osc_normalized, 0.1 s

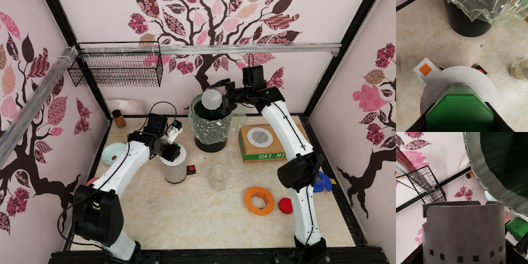R 515 -1 353, 40 83 -39, -53 -13 -84, 76. L 379 166 188, 45 -28 -85, -57 -82 -2, 56. Camera -132 62 905, 65 0 -76, -2 -100 -1

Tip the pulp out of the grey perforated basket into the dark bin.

[-0.003, 0.000, 0.000, -0.004, -0.007, -0.004, 0.24, -0.002, 0.003, 0.001, -0.007, 0.002, -0.002, 0.67]
